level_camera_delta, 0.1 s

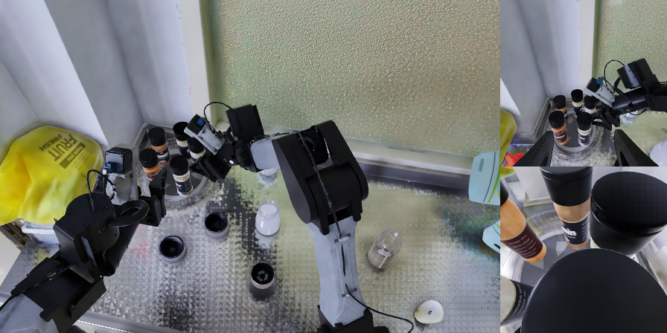R -122 748 583, -74 59 33, 42 2 91, 63. L -182 549 399, 19 16 97, 98 1 -19, 59. Camera 805, 0 80 60, 100 0 0

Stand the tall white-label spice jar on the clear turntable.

R510485499502501501501 L500500500500500500501
